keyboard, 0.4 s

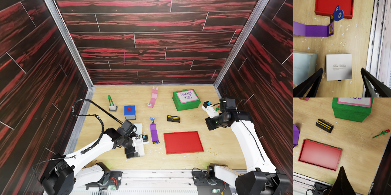R 351 701 379, -13 91 38, 94 -1 34, 0. L -65 806 272, 47 88 3, 14 -4 -99, 93. Camera 883, -1 77 64, 100 1 0

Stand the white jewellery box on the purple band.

R> r1
